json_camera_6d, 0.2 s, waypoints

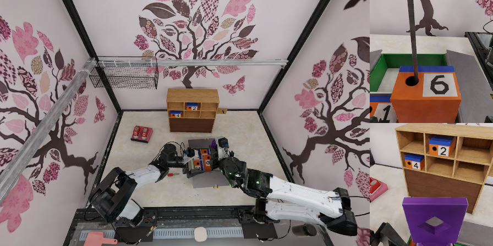R 127 111 684, -34 -55 76, 94 -26 23, 20. L 78 205 769, 97 9 21, 7 77 -64, 93. Camera 890, 1 -64 -77
{"right": {"position": [0.127, 0.111, 0.684], "rotation": [-0.077, -0.793, -0.604, 0.937, -0.264, 0.227], "gripper": 0.020}, "left": {"position": [0.078, 0.205, 0.769], "rotation": [0.215, -0.638, -0.740, 0.069, 0.765, -0.640], "gripper": 0.093}}

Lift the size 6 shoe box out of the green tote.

{"right": {"position": [0.127, 0.111, 0.684], "rotation": [-0.079, -0.795, -0.602, 0.936, -0.266, 0.229], "gripper": 0.014}, "left": {"position": [0.112, 0.202, 0.780], "rotation": [0.196, -0.640, -0.743, 0.095, 0.766, -0.635], "gripper": 0.094}}
